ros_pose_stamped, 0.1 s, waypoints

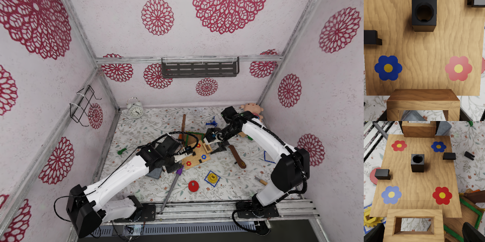R 265 -76 215, -11 68 -73, 91 37 20, 81. L 200 85 179, 32 -37 -87, -92 -35 -19, 54. Camera -133 65 891, 64 -1 -77, -3 -100 -1
right_pose: {position: {x: 0.2645, y: -0.0761, z: 0.2153}, orientation: {x: -0.489, y: -0.790, z: -0.279, w: 0.242}}
right_gripper: {position: 0.0813}
left_pose: {position: {x: 0.1998, y: 0.0852, z: 0.1794}, orientation: {x: 0.783, y: -0.568, z: 0.247, w: 0.059}}
left_gripper: {position: 0.0544}

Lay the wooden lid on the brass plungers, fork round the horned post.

right_pose: {position: {x: 0.2583, y: -0.0702, z: 0.2098}, orientation: {x: -0.490, y: -0.789, z: -0.278, w: 0.245}}
right_gripper: {position: 0.0814}
left_pose: {position: {x: 0.2000, y: 0.0857, z: 0.1792}, orientation: {x: 0.784, y: -0.567, z: 0.244, w: 0.059}}
left_gripper: {position: 0.0130}
